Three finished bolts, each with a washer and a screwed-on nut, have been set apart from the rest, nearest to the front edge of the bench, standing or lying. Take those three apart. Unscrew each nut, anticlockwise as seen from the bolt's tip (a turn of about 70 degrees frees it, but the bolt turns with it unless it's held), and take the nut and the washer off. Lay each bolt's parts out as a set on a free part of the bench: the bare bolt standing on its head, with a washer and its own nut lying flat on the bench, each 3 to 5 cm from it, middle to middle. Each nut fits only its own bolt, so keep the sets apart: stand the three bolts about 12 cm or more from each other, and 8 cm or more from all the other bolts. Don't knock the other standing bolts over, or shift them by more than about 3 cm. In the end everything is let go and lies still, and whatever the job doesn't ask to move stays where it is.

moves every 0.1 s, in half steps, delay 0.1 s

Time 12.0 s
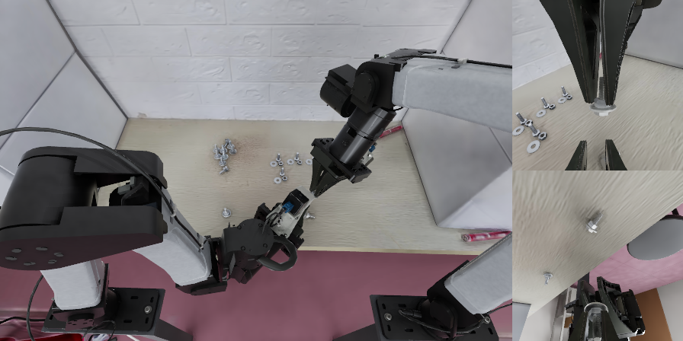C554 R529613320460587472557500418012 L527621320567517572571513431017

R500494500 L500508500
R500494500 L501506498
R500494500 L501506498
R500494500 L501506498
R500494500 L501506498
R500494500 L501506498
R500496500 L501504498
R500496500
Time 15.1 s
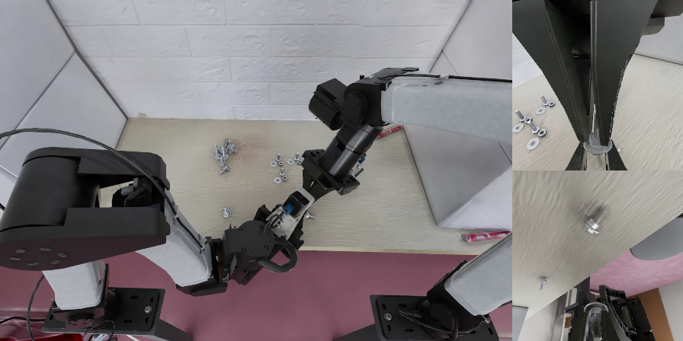C554 R525619317459587473556500417012 L527622319567518572571514431017

R495504496 L500498500500500500484
R495504496 L500498500500500500491
R495504496 L500498500500500500491
R495504496 L500498500500500500491
R495504496517458511490
R495504496536418523490
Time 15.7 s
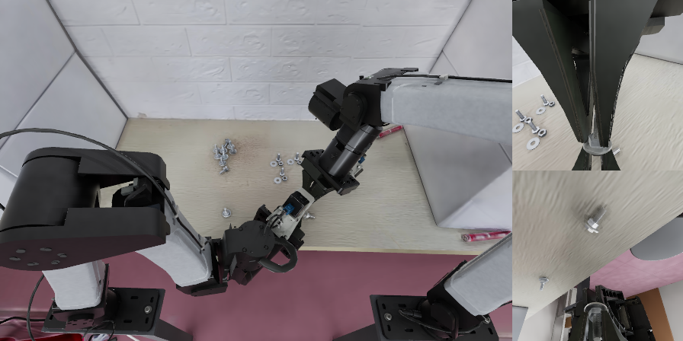C554 R525619317459587473557501418012 L527622319567518572571514431010

R495504496552386534490
R495504496560368541490
R495504496563360543490
R495504496566358543490 L502496501
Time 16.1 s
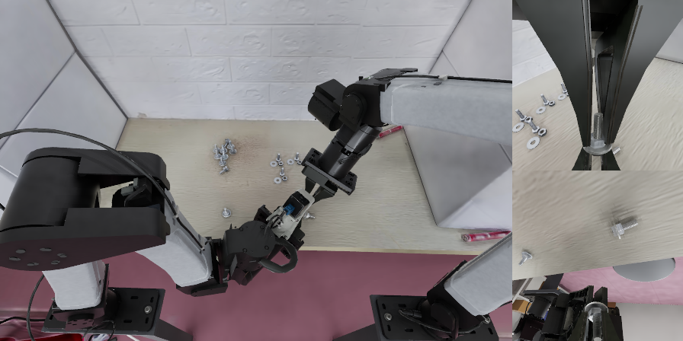C554 R525619317460587473586526457012 L527622319566519572571514431010

R495502496566356543490 L502496501
R495502496566354543490 L502494501
R495502496567354544490 L502494501
R495502496566352546490 L502492501
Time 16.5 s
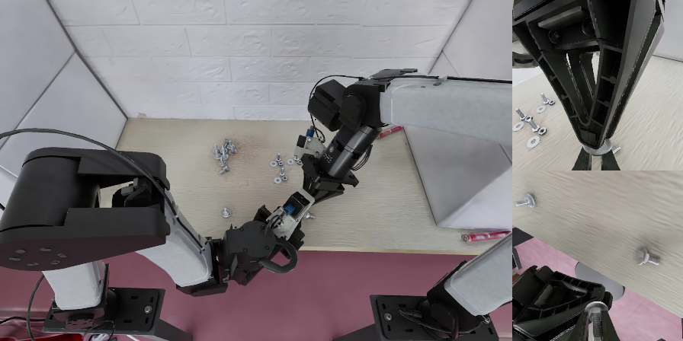C554 R526619317460588474584547529012 L527623319566519572571515431010

R495500496566352546490 L502492501
R494500495566352546490 L502490501
R502484504548394533490 L503490500
R508470512530436523490 L503490500
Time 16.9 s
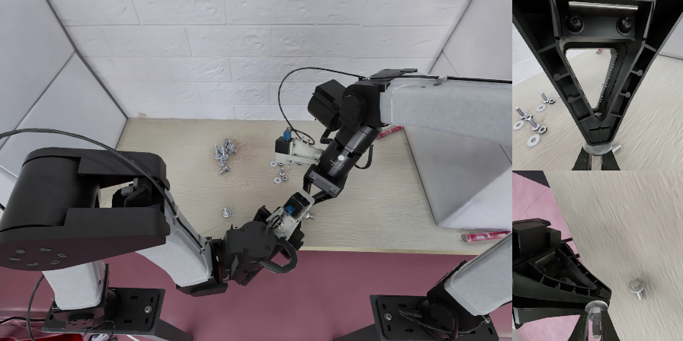C554 R527620317460588474534540585012 L526623319566520572571515431010

R510456519518468516490 L502490501
R507446522514482512490 L500488506
R508446525512490510490 L500490506
R508446525511492509490 L500490506
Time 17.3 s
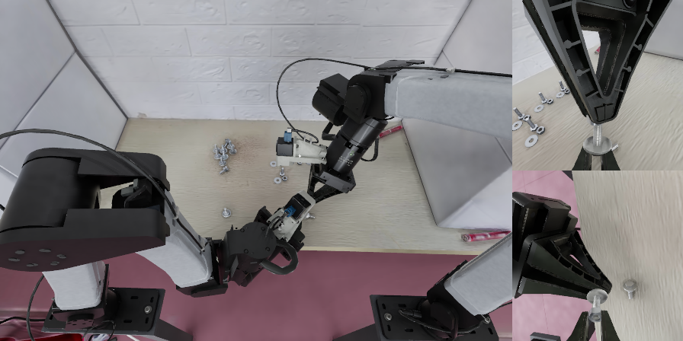C554 R529616317461588473515535592012 L527623319567520572570515430010

R502446523512494510490 L500490506
R495448525514496512490 L500490506
R493458520512498510490 L500490506
R497472513509498508490 L500490506
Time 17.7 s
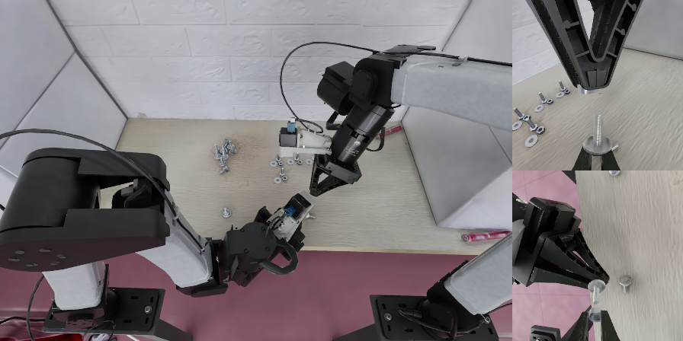C554 R529612319460588474513534593012 L527623319567520572570515430010

R499482510505498507490 L500490506
R502488507503498505490 L499490504
R502494504 L499490504
R503500503500498503490 L500492503
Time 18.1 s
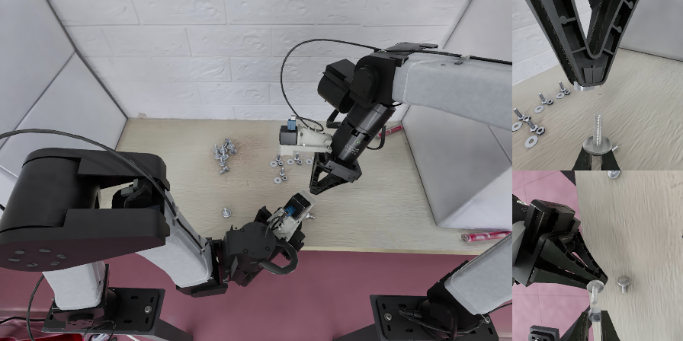C554 R529612320460588474512533594012 L527623319567519572570515430010

R504502498 L500492503
R504502498 L502492501
R504502498 L502492501
L502492501
L500492503
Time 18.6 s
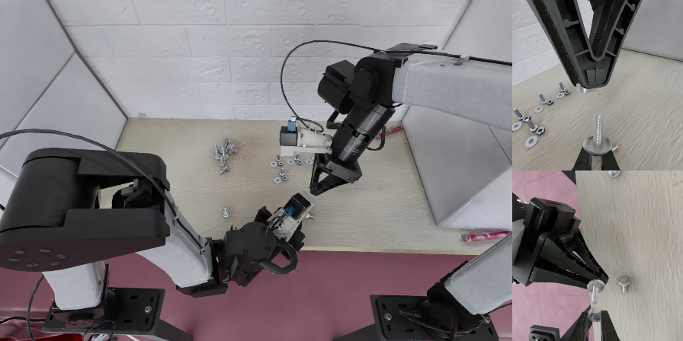C554 R530612319460588474512533593012 L527623319567519572570515430010

L500492503
L502492501
L502492501
L502492501
L502492501
L502492501
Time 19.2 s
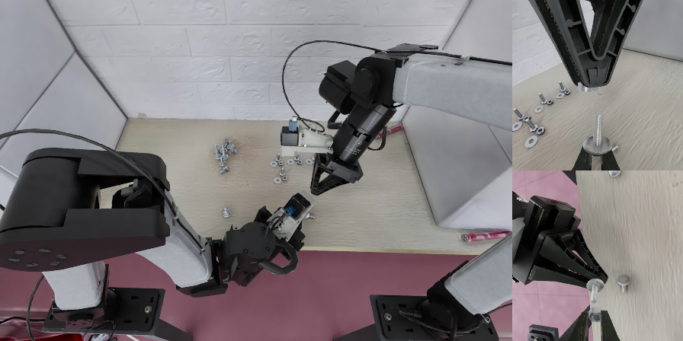C554 R530612319460588474511533594012 L527623319567519572570515430010

L502494501
L502492501
L500494500
L500494500
L500494500
R521506515506502490490 L500498500
R539514528513502479490 L500500500
R550538537522500469490
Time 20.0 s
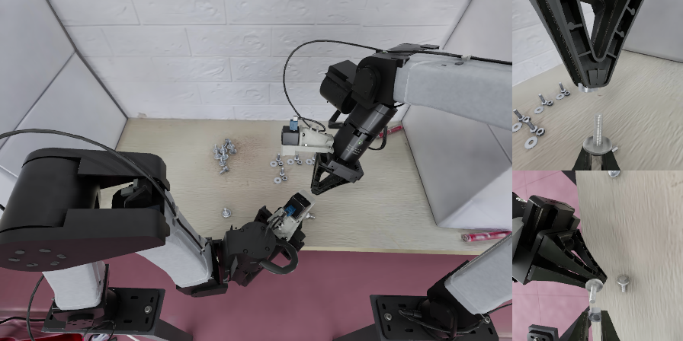C554 R531612320460588474512533594012 L527622319567519572571514430010

R551562539527496460490 L499504502
R542556528521494466490 L499506502
R546558529521496463490 L499504502
R548562539524498460490 L499506502
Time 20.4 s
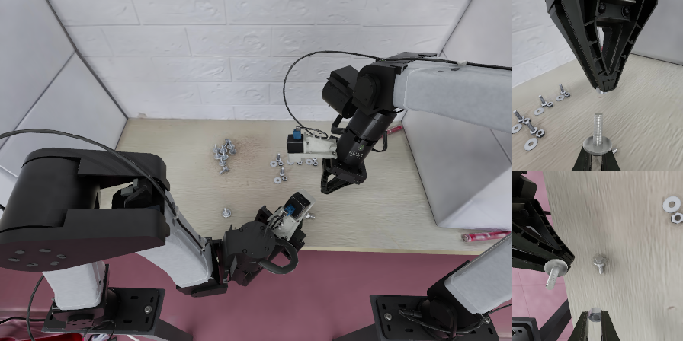C554 R538619325473595484516521596012 L527622319567518572571514430010

R545558533521498463490 L500506500
R546560532521498460490 L500506500
R543560529521498460490 L500506500
R540558527518500460490 L499506502
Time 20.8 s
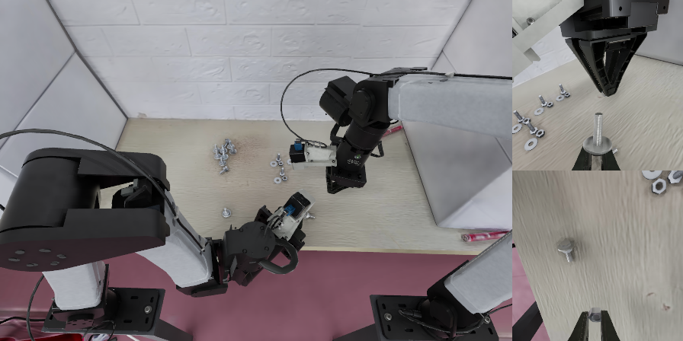C554 R544627330488599495518507598012 L527622319567518572571514430010

R534554519512502471490 L499506502
R527546515507504480490 L499506502
R519540511505504485490 L500506500
R515536510502504488490 L500506500
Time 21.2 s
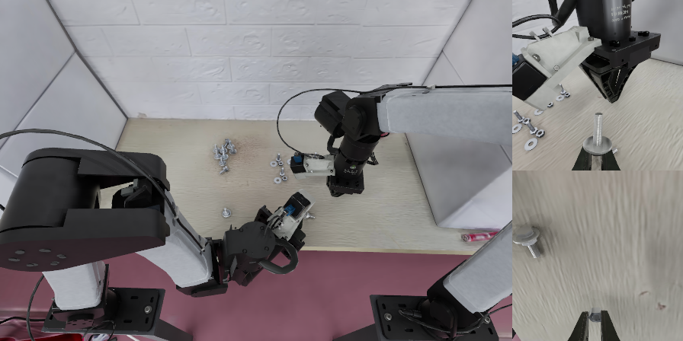C554 R548634332498600501517500599012 L527622319567518572571514431010

R513530509502504491490 L500506500
R512528508501504493490 L500506500
R509524505501504493490 L500506500
R503524503500502494490 L500506500
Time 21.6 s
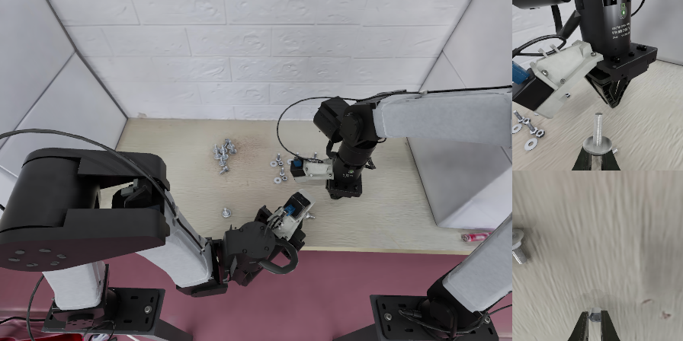C554 R549638333499600501518499598012 L527622319567518572571514431010

R500524500498502496490 L499506502
R500520500 L499506502
R500516500 L499504502
R499512502 L498504499
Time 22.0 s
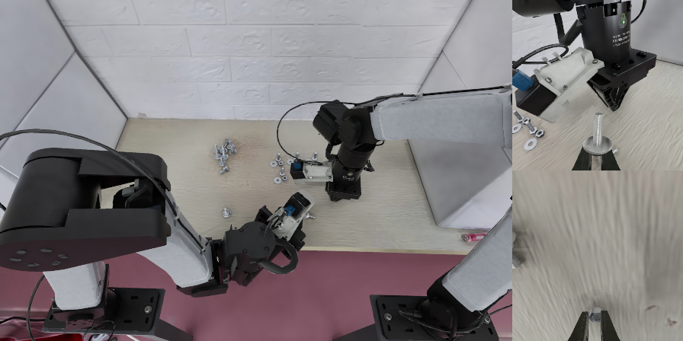C554 R549640333499600500518500598012 L527622319567518572571514431010

R500512503 L498504499
R502510501 L500504500
R502504501 L499504502
L499504502
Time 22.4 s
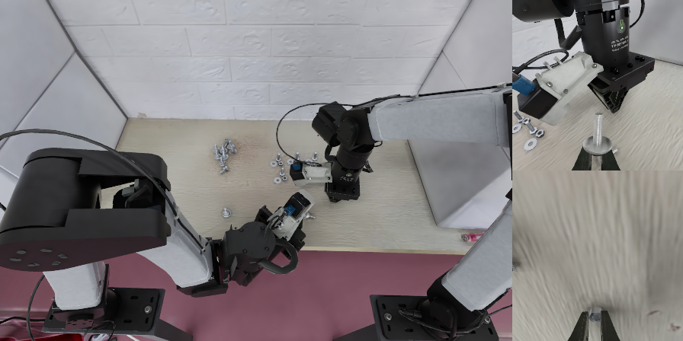C554 R549641333500600500518500598012 L527622319567518572571513431010

R503502503 L498504499
R503502503 L498504499
R502502501 L499504502
L499504502
R503502503 L498504499
R503502503 L498504499
R503502503 L499504502
L499504502
R502502501501500498515 L497504500
R502502501501500498515 L498504499
R502502501501500498511 L498504499
L499504502
L499504502
